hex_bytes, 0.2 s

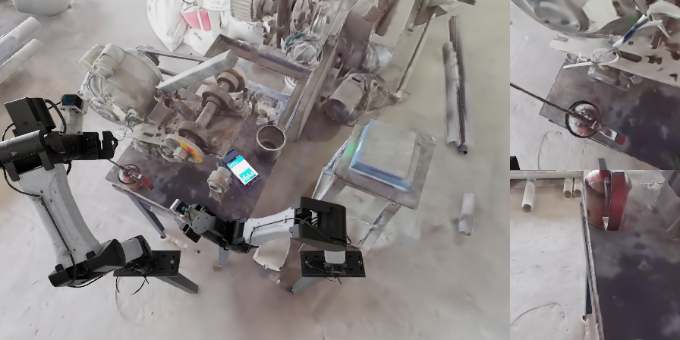R -224 851 300, -78 39 49, 51 -4 86, 44. L -409 612 410, 1 78 63, 100 -1 0, 95. Camera 978, 1 88 48, 100 -1 0

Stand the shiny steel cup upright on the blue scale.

7AA8066F682879C7E4868800800800800800800000
